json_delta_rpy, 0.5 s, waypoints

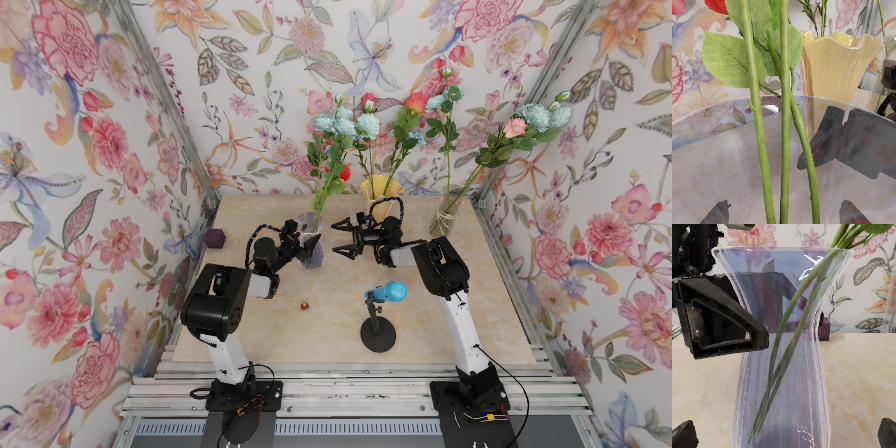R 440 57 132, -6 100 7, 100 6 1, 94. L 435 139 165, 75 -66 -2, -66 -75 0, 60. Camera -131 55 881, 64 0 -77, 0 -100 0

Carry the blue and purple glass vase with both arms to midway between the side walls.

{"right": {"position": {"x": -3.3, "y": 75.8, "z": -3.0}, "rotation": {"roll": -1.4, "pitch": 0.7, "yaw": 9.2}}, "left": {"position": {"x": 3.6, "y": -2.0, "z": -0.1}, "rotation": {"roll": -0.7, "pitch": 0.1, "yaw": -0.2}, "grip": 0.21}}
